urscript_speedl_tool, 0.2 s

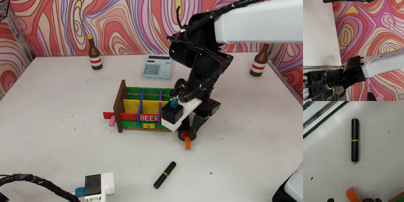R 70 378 307, -26 91 -32, -77 0 63, 39. L 12 348 113, 81 0 59, 16 -96 -21, 30. Camera 495, -2 68 74, 100 3 0

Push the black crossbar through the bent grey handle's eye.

speedl(in_tool([0.004, 0.000, 0.138, 0.01, 0.00, 0.00]), a=5) # right
rq_move(149) # right
speedl(in_tool([0.000, 0.000, 0.000, 0.00, 0.00, 0.00]), a=5) # left
rq_move(176) # left
